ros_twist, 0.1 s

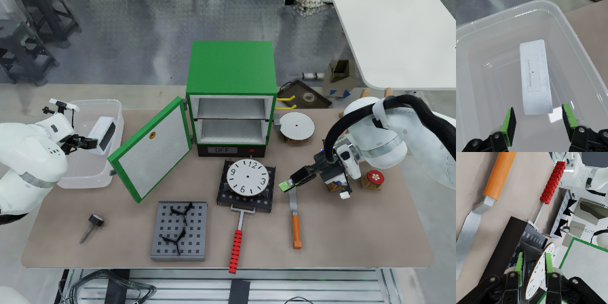R 396 -159 89, -33 82 -46, -36 34 87, 30. L 558 477 102, 61 -12 -79, -22 -98 -2, 65. Camera 1 -1 867, 56 1 -83, 1 -100 -1

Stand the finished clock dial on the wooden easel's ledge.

right_twist: {linear: {x: 0.054, y: 0.004, z: -0.003}, angular: {x: 0.26, y: 0.34, z: -0.55}}
right_gripper: {position: 0.030}
left_twist: {linear: {x: 0.000, y: 0.000, z: 0.000}, angular: {x: 0.00, y: 0.00, z: 0.00}}
left_gripper: {position: 0.065}
